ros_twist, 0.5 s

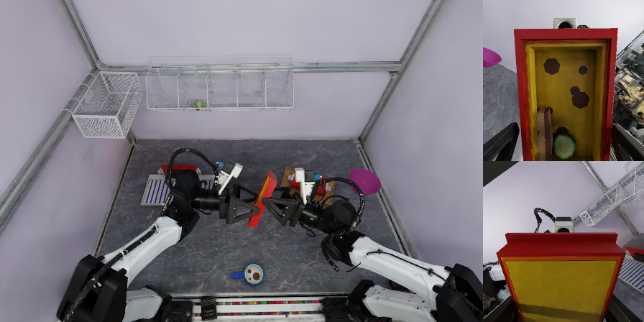R 223 -17 331, 33 91 24, 77 -11 -63, 78. L 214 16 311, -13 -99 2, -78 12 62, 94. Camera -118 63 894, 64 -2 -77, -2 -100 1

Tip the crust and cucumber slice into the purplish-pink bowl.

right_twist: {linear: {x: 0.000, y: 0.000, z: 0.000}, angular: {x: 0.00, y: 0.00, z: 0.00}}
right_gripper: {position: 0.067}
left_twist: {linear: {x: 0.023, y: 0.036, z: 0.021}, angular: {x: 0.02, y: 0.04, z: 0.00}}
left_gripper: {position: 0.070}
